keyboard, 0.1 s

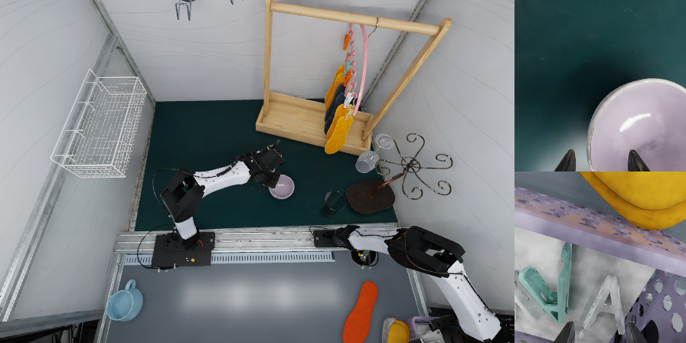R 573 890 -134, 17 98 -10, -22 14 97, 34. L 61 894 420, 34 90 28, 85 -17 -49, 36. Camera 985, 0 89 45, 100 0 0

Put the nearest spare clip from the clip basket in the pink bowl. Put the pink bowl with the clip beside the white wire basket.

R> f4 s1 x1 L> d2 f4 w1 x1
